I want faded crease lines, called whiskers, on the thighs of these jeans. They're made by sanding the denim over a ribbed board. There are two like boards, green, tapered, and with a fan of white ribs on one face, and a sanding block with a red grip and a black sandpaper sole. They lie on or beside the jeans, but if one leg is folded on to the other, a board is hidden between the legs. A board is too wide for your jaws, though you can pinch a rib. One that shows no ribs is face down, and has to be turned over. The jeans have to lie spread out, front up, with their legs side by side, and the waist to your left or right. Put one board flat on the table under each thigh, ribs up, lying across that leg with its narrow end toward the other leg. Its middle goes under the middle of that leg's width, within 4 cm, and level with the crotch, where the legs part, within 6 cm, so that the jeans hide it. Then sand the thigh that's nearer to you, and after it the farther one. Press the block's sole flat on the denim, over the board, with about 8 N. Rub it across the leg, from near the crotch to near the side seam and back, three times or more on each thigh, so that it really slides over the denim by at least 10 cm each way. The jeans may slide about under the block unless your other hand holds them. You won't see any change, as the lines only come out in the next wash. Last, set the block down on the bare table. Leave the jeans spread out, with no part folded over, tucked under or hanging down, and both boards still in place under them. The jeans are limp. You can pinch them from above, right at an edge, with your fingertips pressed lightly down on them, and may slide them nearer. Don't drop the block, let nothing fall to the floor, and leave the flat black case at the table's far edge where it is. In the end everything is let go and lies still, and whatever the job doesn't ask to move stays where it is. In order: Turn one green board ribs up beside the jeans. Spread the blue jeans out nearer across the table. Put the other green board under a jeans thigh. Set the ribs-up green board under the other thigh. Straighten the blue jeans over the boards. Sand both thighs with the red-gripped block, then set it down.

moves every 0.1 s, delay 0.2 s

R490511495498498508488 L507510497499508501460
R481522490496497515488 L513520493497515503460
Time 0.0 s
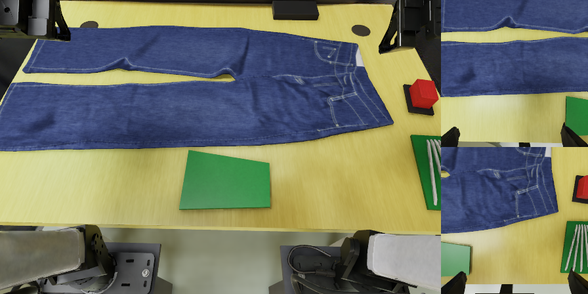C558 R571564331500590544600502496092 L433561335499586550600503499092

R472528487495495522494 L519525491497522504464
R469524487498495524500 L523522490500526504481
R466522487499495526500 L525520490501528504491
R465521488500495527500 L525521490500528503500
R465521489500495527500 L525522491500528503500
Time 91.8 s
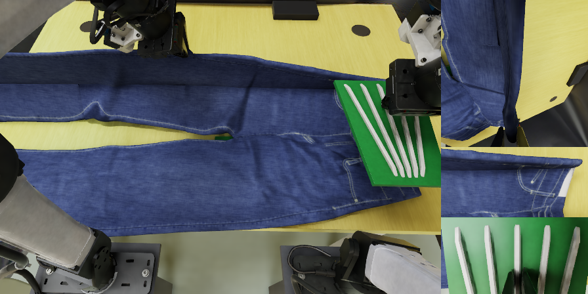C558 R567582321501589545600501498006 L483587357534587536503460592010

L502475472510501496492
L502481475510500496492
L502491472509500496492
L502496466508500496492
L502491474509500496492
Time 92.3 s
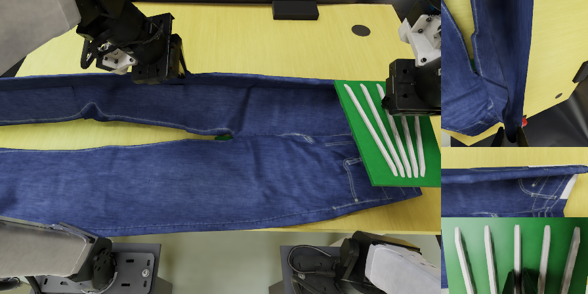C558 R567582321501589545600501498006 L483588342535586536503460592010

L502490481509500496492
L502493485508501496492
L502495485507501496492
L502493488507501496492
L502491491508501496492
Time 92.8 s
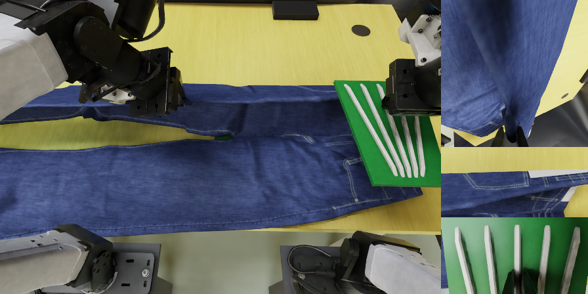C558 R567582321501589545600501498006 L482593331535586537502459591010

L503489494508501496492
L503489494508501497492
L503489495508501497492
L503489495507501497492
L502489495507502496492
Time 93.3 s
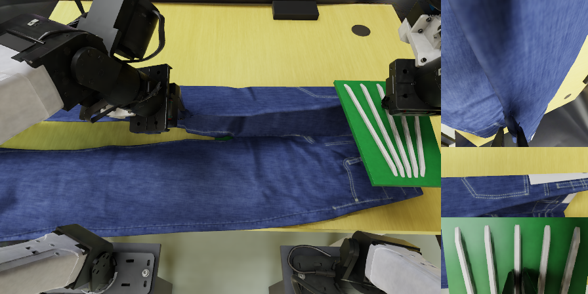C558 R567582321501589545600501498006 L482597327535585538501459591010

L502487498507502496492
L503486499507502497492
L503485501507502497492
L503485501507502497492
L503485501507502497492
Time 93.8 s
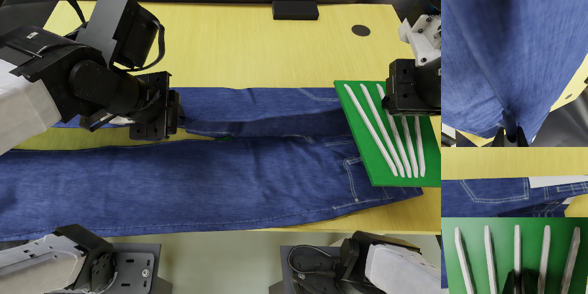C558 R567582321501589545600501498006 L482598325535585538501459591010

L503485501507502497492
L503487501506502497492
L504491501504502498492
L504495500502502498492
L504497500
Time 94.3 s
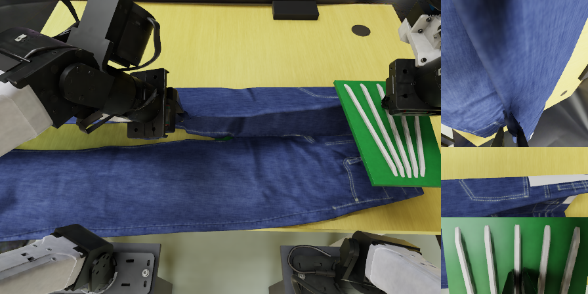C558 R567582321501589545600501498006 L482595326536583542500455589010

L503497500
L503497499
L503498499
L503498499
L503498499
L503498499
L502498499
L502499499
L502499499
hold
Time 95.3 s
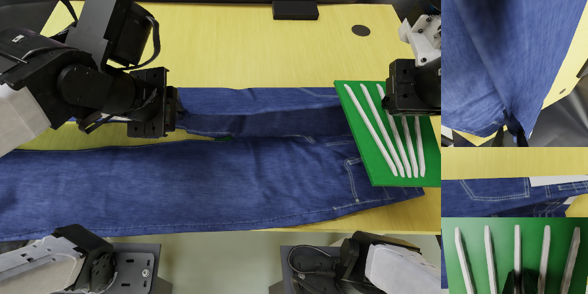C558 R567582321501589545600501498006 L482595326537582543501453588010

hold
hold
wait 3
R488501509
R476503517
R467505524
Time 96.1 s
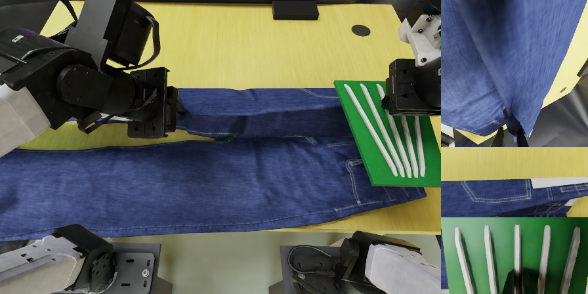C558 R567582321501589545600500498006 L482595326538582543501453588010

R477505517499504501495
R480504518499506500495
R477501523500506500495
R470502529500505501495
R479498523502505501495
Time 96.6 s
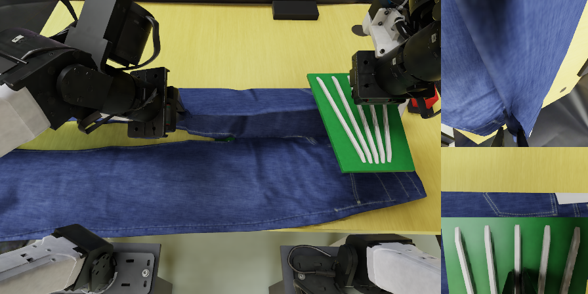C558 R556584328500590545600499502006 L483595326538582543501453588010

R481494525503505501495
R478493530504505500495
R472495537504504500495
R480497526502504500495
R482496527502504501495
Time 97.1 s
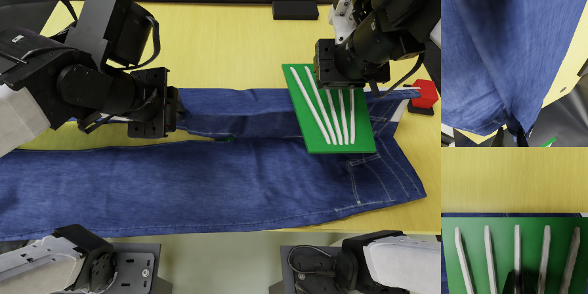C558 R546587338501590544600499500006 L483594326538582543501453588010

R479494532504503501495
R473495539504502501495
R479497527502502500495
R480496529503502500495
R478495534504502500495
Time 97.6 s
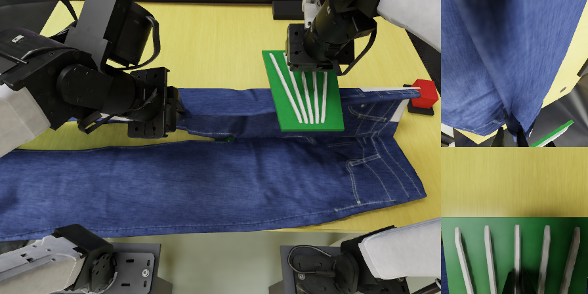C558 R538589350501590544600499499006 L483594326538582543501453588010

R474496541504502501495
R480498528
R480498528502502500495
R477495533503502500495
R473497539503502500495
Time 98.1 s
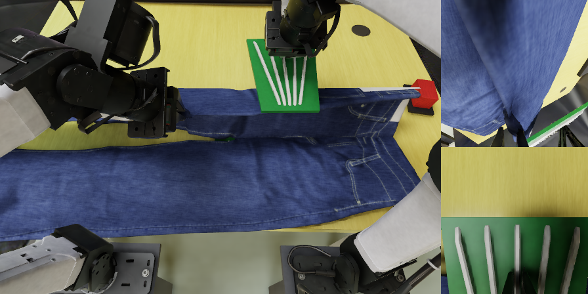C558 R532591361502589545600499499006 L483594326538582543501453588010

R480501526
R480502525
R478499529
R473500538503501500495
R479503525
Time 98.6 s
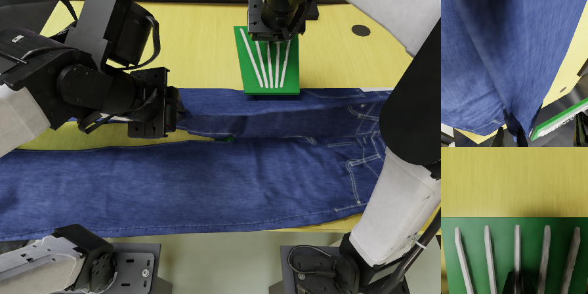C558 R525591374502588547600499498006 L483594326538582543501453588010

R480509523
R479510526
R475514533
R479528525499501500495
R483537517497501500495
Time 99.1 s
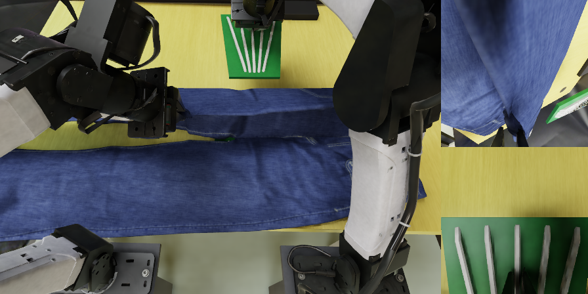C558 R517594387502587549600499498006 L483594326538582543501453588010

R486539513497501500495
R488541506497501501495
R490544500497501501495
R493549493495501500495
R493548485494501500495
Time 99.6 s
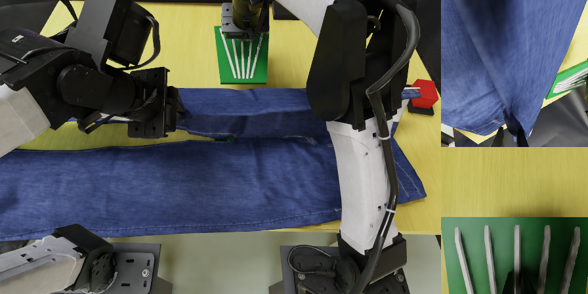C558 R514608394502588547600498498006 L483594326538582543501453588010

R492543481495500501495
R491533481495500501495
R490521482497500502495
R488511487
R489508485500500503495
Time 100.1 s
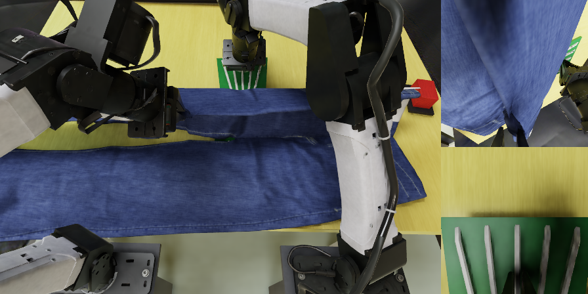C558 R515628389504592540600496498006 L483594326538582543501453588010

R489501487
R489494491502500503495
R489494492
R489496492
R489498492
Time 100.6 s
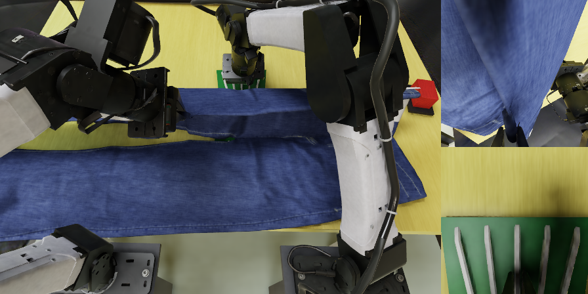C558 R515634385504592539600497497006 L483594326538582543501453588010

R489501492
R489503491
R489504491
R490503491
R490503491
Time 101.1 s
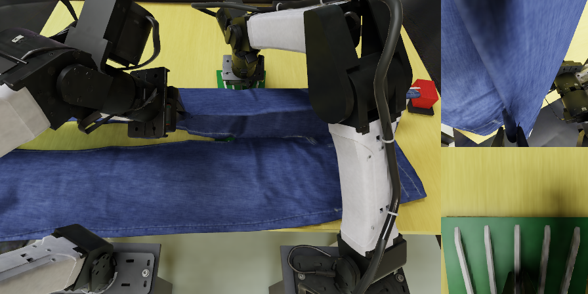C558 R515635385503591541600498496006 L483594326538582543501453588010

R490503491
R490502491
R491502492
R493502494
R497501496
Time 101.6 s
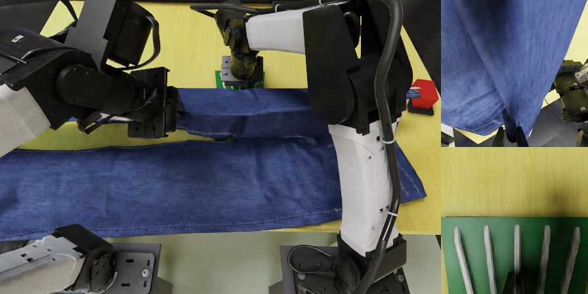C558 R513635384503591541600498496006 L483594326538582543501453588010

R500501497
R500501498
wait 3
R500499500499500500514
R500498501499500500511
R499495504500500500507
R496492508
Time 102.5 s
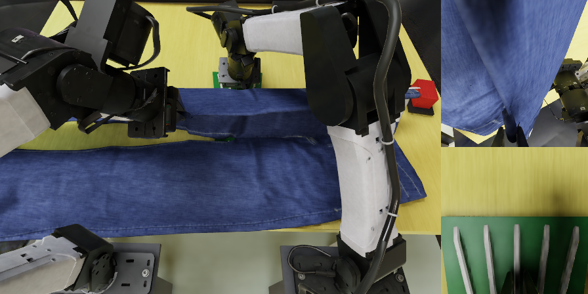C558 R512635383503591540600498497012 L483594326538582543501453588010

R496487510
R497483513503501501500
R498474513504501501500
R500467511503501501500
R500471512504501502500
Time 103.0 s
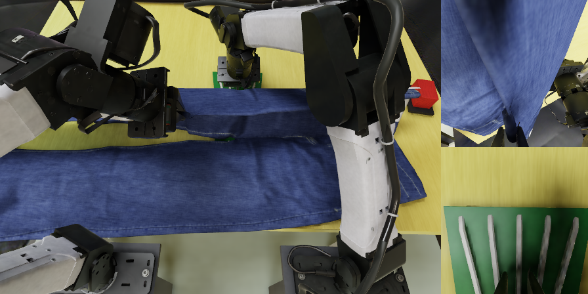C558 R512633381503593536600497498016 L483594326538582543501453588009

R499475515507501503500
R500480514506502502500
R500481513506502502500
R500481514507502502500
R500481514507502502500
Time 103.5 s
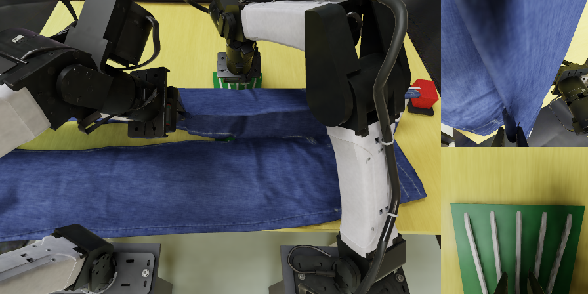C558 R512630380503594534600497499016 L483594326538582543501453588009

R501482512506502502500
R501485511505502501500
R503491507503501500500
R503498504
R503502501
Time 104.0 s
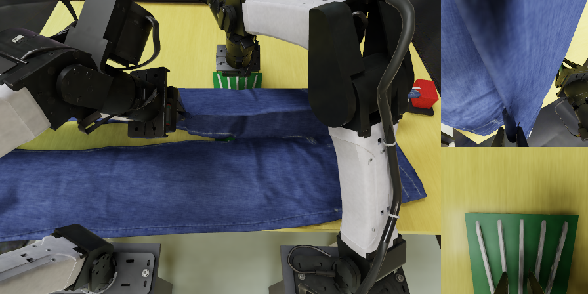C558 R510626383501592538600499498016 L483594326538582543501453588009

R503502501
R502502500
R502502500
R501502500
R501502500
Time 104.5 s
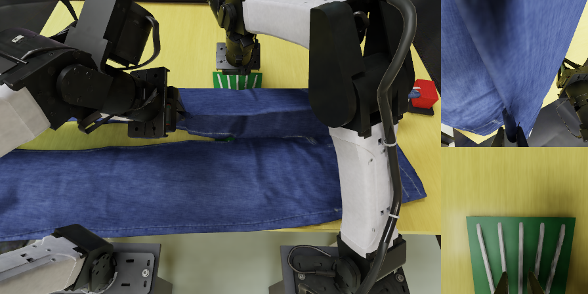C558 R511625383502592539600499498016 L483594326538582543501453588009

R501502500
R501502500
R501502500
R501502500
R501502500
R501502500
R501478500 L501485517
R501453500 L501470534
R501443502 L503468543500501501492
R501446504503500502500 L502476539
R504453500 L502483534499504500492
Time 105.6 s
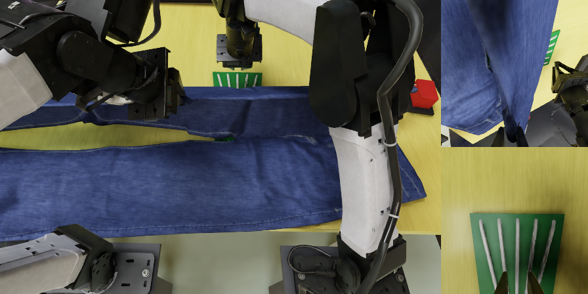C558 R511617383503593538600498498016 L483588332537582544500453588009

R503466499 L502489524499504499492
R510470499501500500500 L502492527499503499492
R519474496500500498500 L502495530498503499492
R526470496500501498500 L502495538498503499492
R521474497 L502498528498503499492
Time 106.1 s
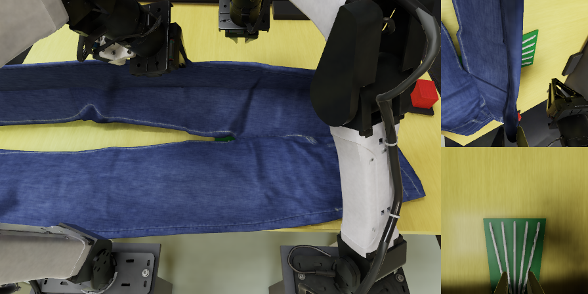C558 R512600384502592540600499497016 L484581345536582544502452588009

R524473497503500499500 L502501528499503499492
R529475494 L502503531499503498492
R536473491501500498500 L502505538499503498492
R530481490 L502507529498503498492
R529489491500499498540 L502510528498503498492
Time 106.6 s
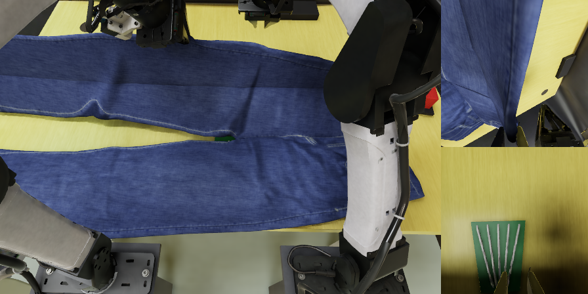C558 R524589385505591542600497494016 L484580360535583544503452588009

R531493491500499498540 L503513531499503498492
R538493489500499497540 L503518536498503498492
R530494491500499498536 L503517528497503498492
R529498491499498498524 L503517527498503497492
R531502491499498499507 L503518529499503497492
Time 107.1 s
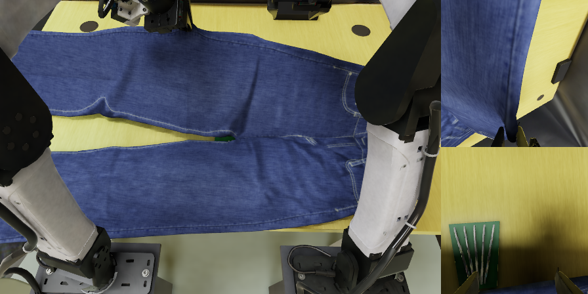C558 R540583383509589544599495490076 L484584374535583543505453588009

R538504490499499499500 L502522534499503497492
R529503491 L501519527499502496492
R526503491499497499500 L501521526499502496492
R527504491499497499500 L501521527500502496492
R535505490498498499500 L501526532500502496492
